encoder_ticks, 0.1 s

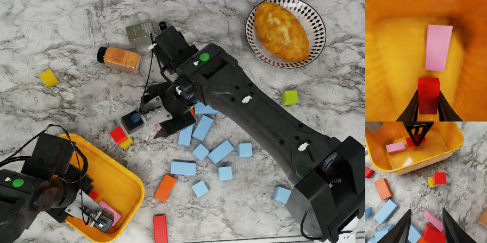R joints 36 126 110 -63 -37 -81, 314 56 104, -25 57 -79, 87 49 8, 48. L joints -19 76 40 -52 7 108, 183 219 34, 1 -13 -99, -79 60 -9, 28. Camera 152 -3 749, 25 -1 -97, -6 -100 0
2461,3486,3299,1332,1622,1129,48,1834,2911,2505,1460,2133,3280,28

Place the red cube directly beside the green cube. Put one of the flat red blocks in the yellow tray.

2461,3486,3299,1332,1622,1129,48,1828,2966,2504,1472,2135,3275,0
